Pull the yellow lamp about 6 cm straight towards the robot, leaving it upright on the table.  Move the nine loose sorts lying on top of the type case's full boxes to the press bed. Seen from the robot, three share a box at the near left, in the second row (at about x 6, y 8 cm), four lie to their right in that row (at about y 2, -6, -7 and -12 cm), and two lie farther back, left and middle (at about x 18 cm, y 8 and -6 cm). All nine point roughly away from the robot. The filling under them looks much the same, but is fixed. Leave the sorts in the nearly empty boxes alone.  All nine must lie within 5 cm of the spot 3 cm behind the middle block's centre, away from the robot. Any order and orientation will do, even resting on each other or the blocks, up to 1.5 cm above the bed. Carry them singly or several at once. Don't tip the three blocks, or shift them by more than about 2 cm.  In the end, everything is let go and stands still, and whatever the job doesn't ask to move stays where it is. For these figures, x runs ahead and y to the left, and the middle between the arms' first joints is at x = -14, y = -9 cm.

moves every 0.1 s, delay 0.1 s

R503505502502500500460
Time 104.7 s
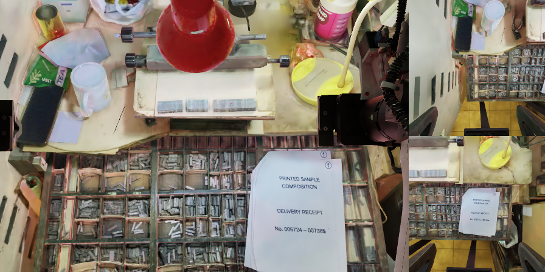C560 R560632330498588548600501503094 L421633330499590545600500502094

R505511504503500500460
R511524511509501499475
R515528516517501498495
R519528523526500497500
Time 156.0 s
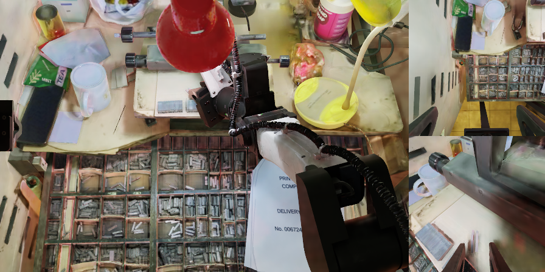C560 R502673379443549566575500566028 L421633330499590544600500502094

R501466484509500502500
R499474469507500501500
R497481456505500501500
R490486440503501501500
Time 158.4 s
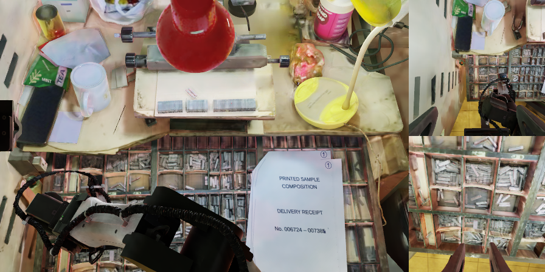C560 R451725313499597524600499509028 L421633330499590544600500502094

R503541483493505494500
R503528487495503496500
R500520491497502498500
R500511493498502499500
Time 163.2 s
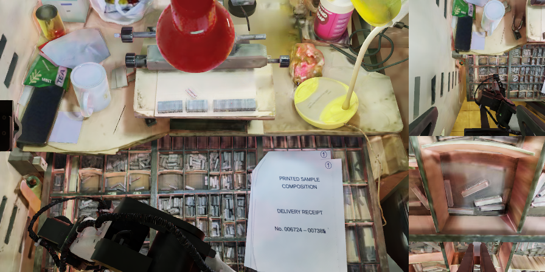C560 R450745309502598518600498505008 L421633330499590544600500502094

R509512501500501498494
R509512501500501498494
R509512501
R509512501
R509512501
R509512501
R509512501
R509512501
R509512501
R509512501
R504498500500500499493
R500484499
R500465500500500501493
R500447502501500503493
R503421505506496506493
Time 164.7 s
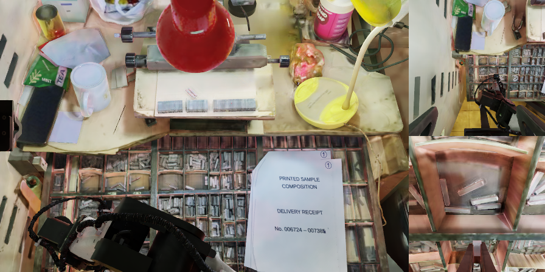C560 R452743309504598518600495504008 L421633330499590544600500502094

R505401510512492510493
R513394516518487513493
R520398523523484513493
R527410529526483512493
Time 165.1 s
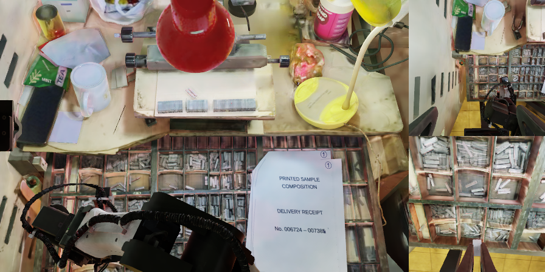C560 R457716308493596526599503513008 L421633330499590544600500502094

R527418535529483513493
R529422541531483514493
R530422543533482514493
R530421545535482515493
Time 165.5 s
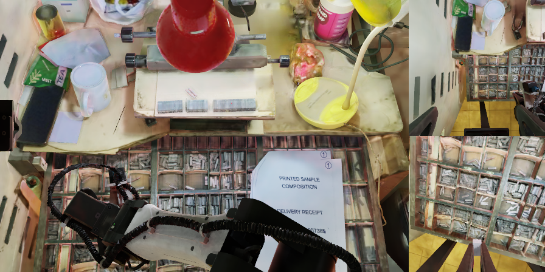C560 R470697315479589541595509529008 L421633330499590544600500502094

R531420546536481515493
R535420547537481513493
R536420546537480512493
R536421548537478511493
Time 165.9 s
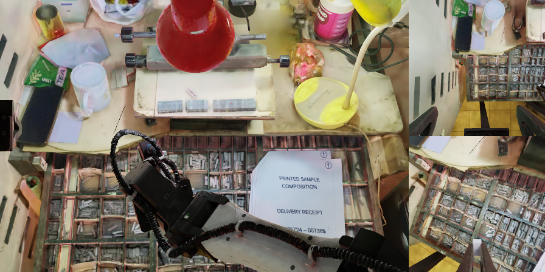C560 R486681329464573559590509543008 L421633330499590544600500502094

R537422549538477509493
R533427556537476507493
R527431561537475506493
R513440569532477504493
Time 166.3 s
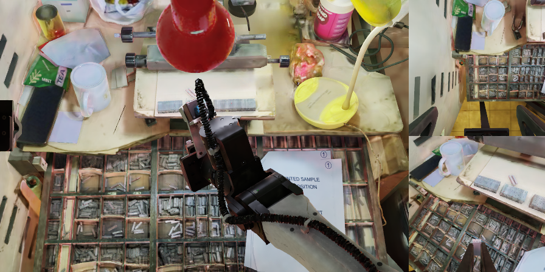C560 R503668347454557568584504554008 L421633330499590544600500502094

R500444578528480504493
R491453577525483503493
R491462570522487503493
R492475554520490502493
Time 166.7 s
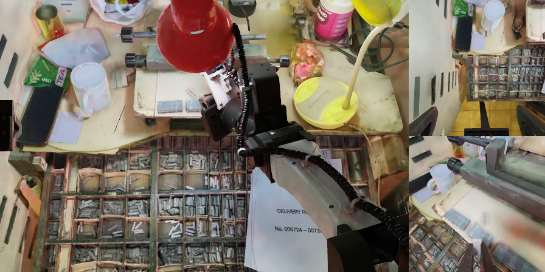C560 R504665371445550567577500563008 L421633330499590544600500502094

R495483544518493502493
R495485530517494502493
R495481523517495503493
R497489509510498502493
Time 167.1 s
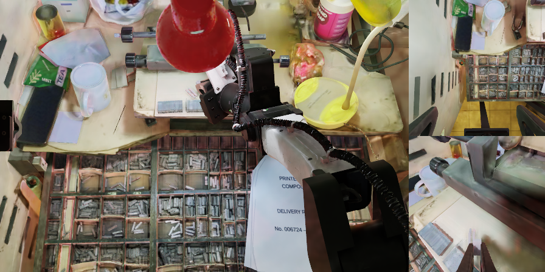C560 R503672379443550565575500566009 L421633330499590544600500502094

R499501499503500500493
R499500498
R502499499503501500493
R502496501504501500493
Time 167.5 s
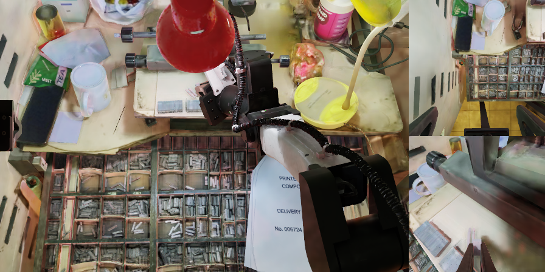C560 R503674379443551564575501566009 L421633330499590544600500502094

R501493502505501501493
R501492502505500501493
R501492502505500501493
R501492502505500501493
R501492502506500501493
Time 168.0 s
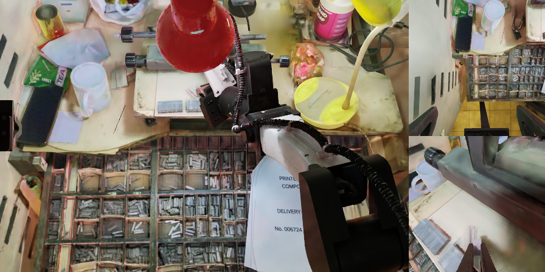C560 R504675379443552564575501566009 L421633330499590544600500502094

R501492503506500501493
R501490503506500501493
R500487505507500501493
R500487505507500501493
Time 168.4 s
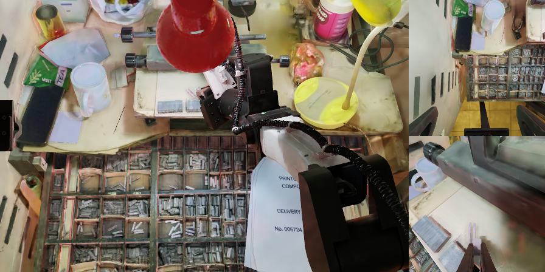C560 R504676378444553564575502566009 L421633330499590544600500502094

R500487505507500501493
R500487505507500501493
R500487505507500501493
R500487505507500501493
R500488504506500501493
R500490504505500501493
R501491502504500501493
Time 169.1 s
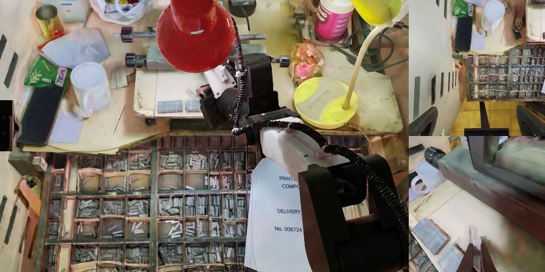C560 R503675379443550565575500566009 L421633330499590544600500502094

R501493501
R501494501
R501493501
R501493501
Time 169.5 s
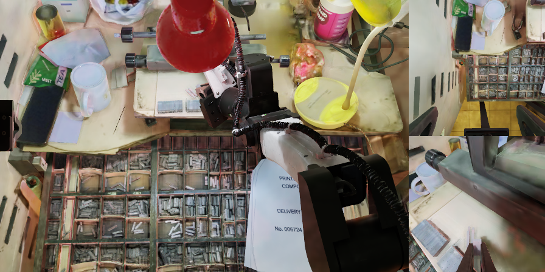C560 R503674379443549566575500566009 L421633330499590544600500502094

R500493501
R500493501
R501496501501500500517
R501499501500500500517
R501490501502500500514
R501481500504500501500
R501469499507500501500
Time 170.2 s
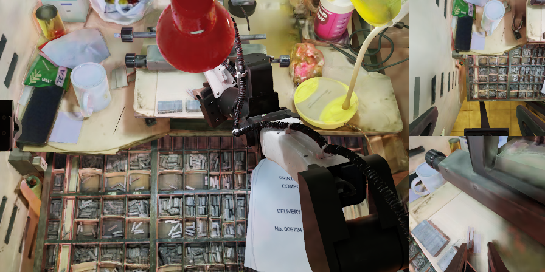C560 R503674379443549566575500566025 L421633330499590544600500502094

R502457498510500502500
R501459491510500502500
R500467485508500502500
R498481470505500501500
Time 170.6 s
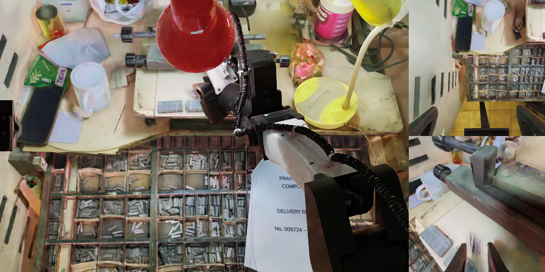C560 R504667377442544569576497565025 L421633330499590544600500502094

R494490458
R486494442501500498500
R481493435500500496500
R474500436497499491500
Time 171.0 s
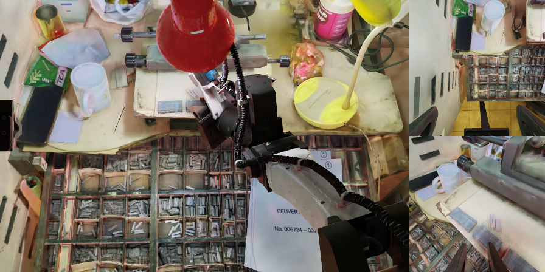C560 R500668360441546567573495568025 L421633330499590544600500502094

R471513439491499486500
R469530450486500481500
R471543457483502477500
R472545469483503476500
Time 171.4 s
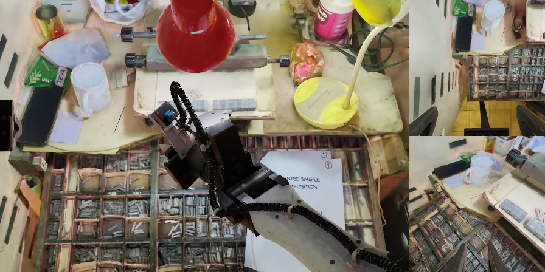C560 R486672341443558558565489575025 L421633330499590544600500502094

R470542481484503475500
R469541489484503475500
R468540492485502475500
R470543493485501475500
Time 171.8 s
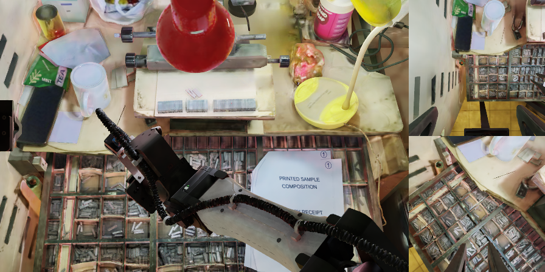C560 R471684335457577547560485579025 L421633330499590544600500502094

R472546492485500475500
R475552493484499474500
R477556493484499474500
R481563496484499474500
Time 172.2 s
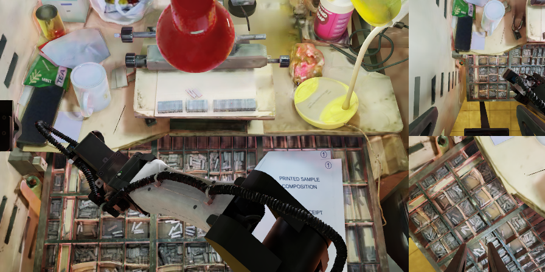C560 R456698336472589535553484583025 L421633330499590544600500502094

R486569497484498473500
R495567499486499476500
R503564500489499480500
R512552499492499485500
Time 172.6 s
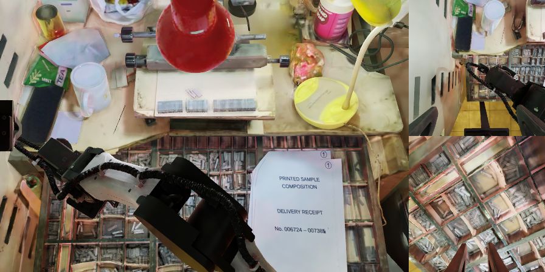C560 R446718339487596525549485586025 L421633330499590544600500502094

R513542501494499488500
R512530502496499491500
R510522502497499493500
R511514500498499494500
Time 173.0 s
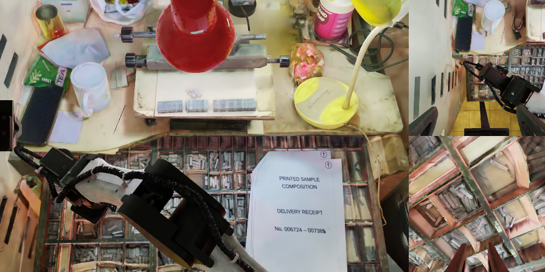C560 R446729339492597521548485587025 L421633330499590544600500502094

R511509500498499494500
R510508501498499494500
R510508501498499494500
R510508501498499494500
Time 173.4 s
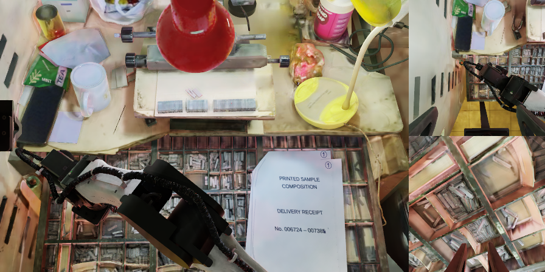C560 R446729339492597521547485587025 L421633330499590544600500502094

R512508500498499494500
R512508499498499494500
R512509499498499494500
R512509499498500494500
R512509499498500494500
R512509499498500494500
R512508499498500494500
R512509499498500494500
R512508499498499494500
R511507500498500494500
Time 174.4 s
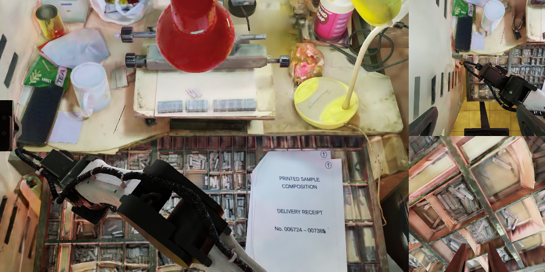C560 R446730339492597521547485587025 L421633330499590544600500502094

R511506500498500494500
R511506500498500494500
R511505499498500495500
R511505499498500495500
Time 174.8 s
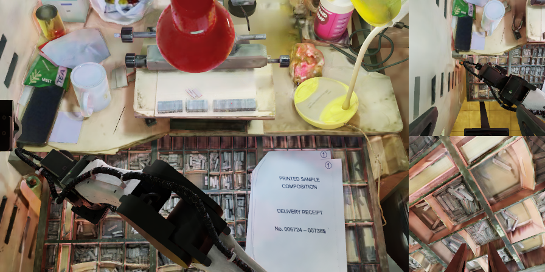C560 R446730339492597522547484587025 L421633330499590544600500502094

R511505499498500495500
R512505499498500494500
R512505499498499494500
R511505499498499495500
R511505499498500495500
R511505499498500495500
R512514502498500495500
R513522505498501495500
R514526506498501495500
R513526506499501496500
R508519505500501497500
R505515505
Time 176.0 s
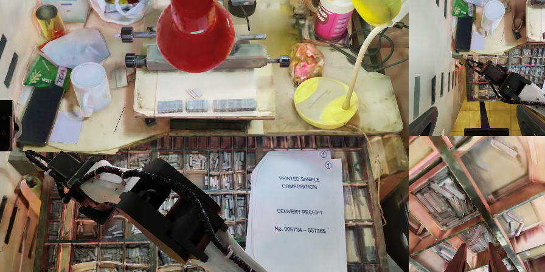C560 R449736341495598520548485586025 L421633330499590544600500502094

R505515503
R506515502
R509515501499500496500
R511514500498500496500
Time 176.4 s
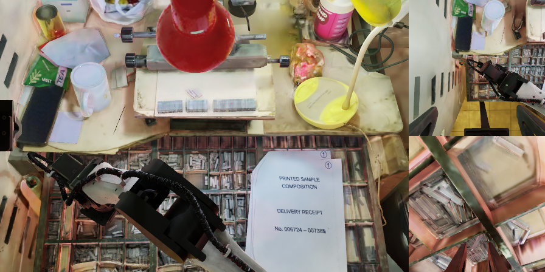C560 R449739341495598521549484586025 L421633330499590544600500502094

R516518496497500494500
R521525493495500492500
R521525493495500492476
R520524494496500492476
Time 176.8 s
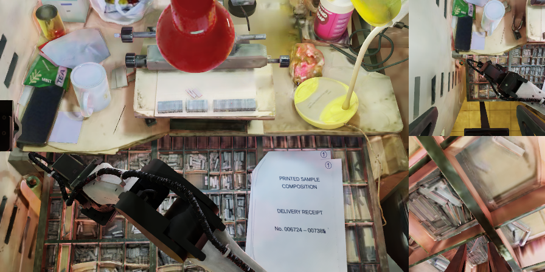C560 R449739342495597522549483586009 L421633330499590544600500502094

R520524492495500493492
R520524491494500493500
R520525491494500493500
R520524491494500493500
R520525491494500493499
R520525491494500493499
R520524491494500493499
R520524491494500493499
R520525491494500493499
R520525491494500492499
R520525491494500493499
R520524491494500493499
R510507494497500496499
R500490497500500500499
R500472494501500501499
R500455491501500503499
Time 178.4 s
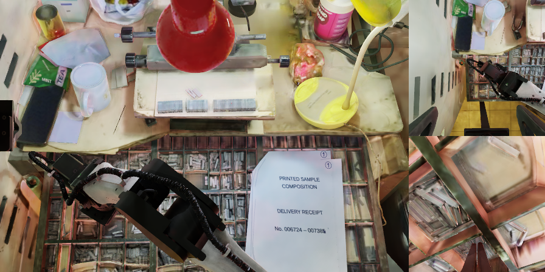C560 R449739342495597522549483586002 L421633330499590544600500502094

R506429490504501508499
R506405492509503515499
R511392495513504522499
R512391501516505527499
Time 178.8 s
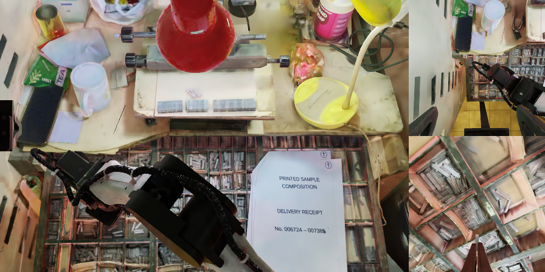C560 R455720337489596526551483585002 L421633330499590544600500502094

R520402505517506529499
R527413508516506529499
R535422513516506529499
R538423516517505530499
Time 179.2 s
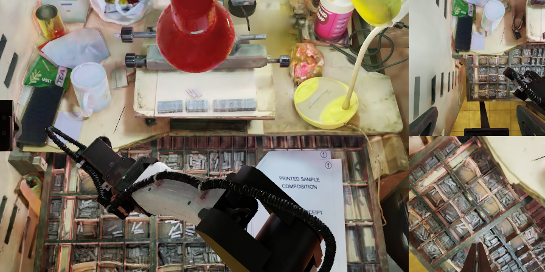C560 R467696337468585542560483578002 L421633330499590544600500502094

R540422517519503530499
R541421518521501529499
R545423521522500527499
R549426523522499525499
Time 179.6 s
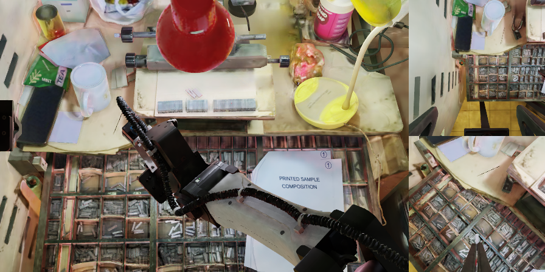C560 R485677343453566558571489569002 L421633330499590544600500502094

R547432532521497522499
R543437539520496519499
R527449551517493514499
R513458560514491510499
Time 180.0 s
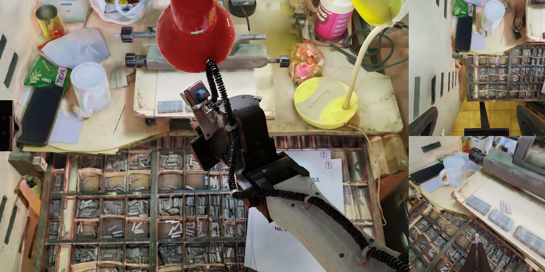C560 R505664357448548571579494562002 L421633330499590544600500502094

R499469566511490507499
R495481562509491504499
R494494546508492503499
R493501534508493502499
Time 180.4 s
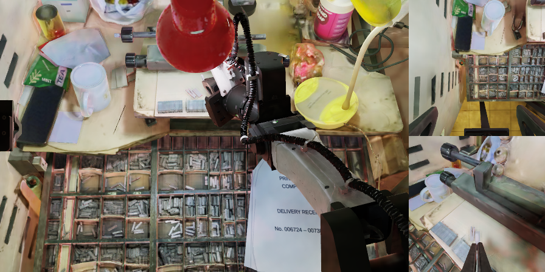C560 R506663378444544571577495564002 L421633330499590544600500502094

R493502521507494502499
R493497515508495502499
R494505502501497501499
R496518492494499500499
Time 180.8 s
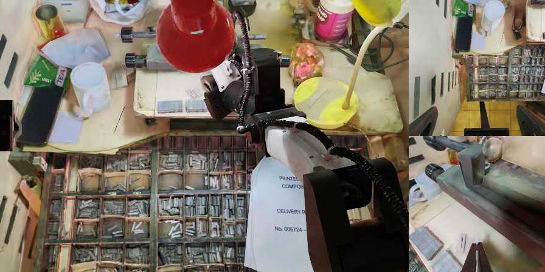C560 R505670382443544569576495565002 L421633330499590544600500502094

R496517490493499500499
R498516491493500500499
R499512494495500500499
R499510495496500500499
